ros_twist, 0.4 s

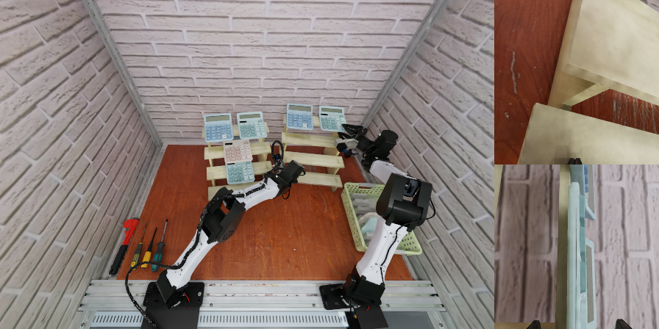R 612 -381 243, 83 56 1, -1 0 100, 45. L 470 -126 79, 73 -23 -64, 7 -91 40, 0. Camera -48 60 799, 63 0 -78, 0 -100 1

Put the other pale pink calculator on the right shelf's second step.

right_twist: {linear: {x: -0.111, y: -0.033, z: 0.005}, angular: {x: 0.07, y: 0.36, z: -0.18}}
right_gripper: {position: 0.046}
left_twist: {linear: {x: 0.001, y: 0.001, z: 0.000}, angular: {x: 0.00, y: 0.00, z: 0.00}}
left_gripper: {position: 0.000}
